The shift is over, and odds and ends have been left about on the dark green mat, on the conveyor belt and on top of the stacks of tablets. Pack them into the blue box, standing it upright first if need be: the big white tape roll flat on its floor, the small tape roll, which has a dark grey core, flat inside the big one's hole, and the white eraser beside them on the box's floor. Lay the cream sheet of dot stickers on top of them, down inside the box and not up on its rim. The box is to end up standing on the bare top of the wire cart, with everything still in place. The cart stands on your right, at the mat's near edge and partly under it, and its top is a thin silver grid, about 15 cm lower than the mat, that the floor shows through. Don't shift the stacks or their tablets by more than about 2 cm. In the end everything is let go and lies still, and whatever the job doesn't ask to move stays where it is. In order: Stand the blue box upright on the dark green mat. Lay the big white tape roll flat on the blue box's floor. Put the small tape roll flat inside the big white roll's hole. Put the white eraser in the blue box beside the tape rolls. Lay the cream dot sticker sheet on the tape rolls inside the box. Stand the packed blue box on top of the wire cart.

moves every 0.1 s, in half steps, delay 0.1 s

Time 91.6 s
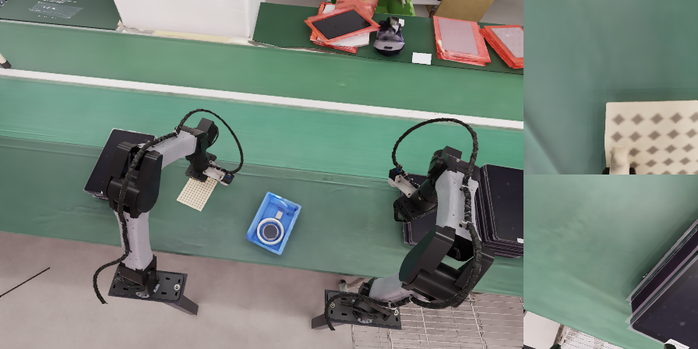C560 R609703334499600500592501540058 L456732379500600505459505409008

L478338452
L471334436
L494354417
L520374406
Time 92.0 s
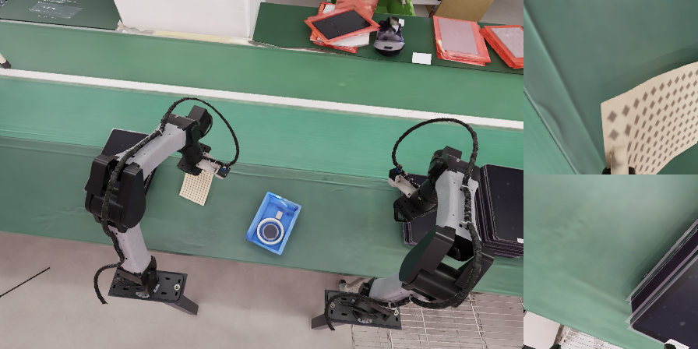C560 R609703334499600500592501540058 L454709374502599510459510409008

L544406410494500501492
L559430415494498501492
L553444426497494502492
L530454449498490501492
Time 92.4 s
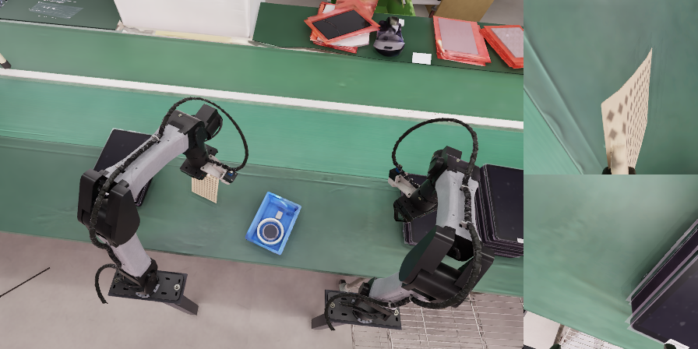C560 R609703334499600500592501540058 L464700362501600506455506411008

L532450452502490499492
L538446451504490500492
L550442444506490499492
L537448454506492499492
